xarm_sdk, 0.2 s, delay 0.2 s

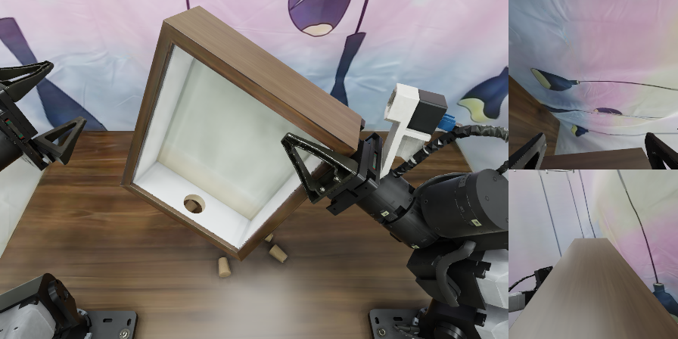R 162 -52 314, 44 78 44, 90 -36 -25, 72. L 256 269 277, 86 -51 0, 1 1 100, 93. Camera -81 5 559, 60 -1 -80, -1 -100 1
right.set_servo_cartesian([162.2, -52.3, 314.4, -29.9, -59.3, -85.6])
right.set_gripper_position(659)
left.set_servo_cartesian([255.5, 268.5, 277.0, 90.2, 0.6, 59.6])
left.set_gripper_position(849)

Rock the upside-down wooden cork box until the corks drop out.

right.set_servo_cartesian([211.6, -58.7, 325.4, -63.8, -34.0, -63.4])
right.set_gripper_position(291)
left.set_servo_cartesian([255.7, 268.4, 277.0, 90.1, 0.7, 59.6])
left.set_gripper_position(850)
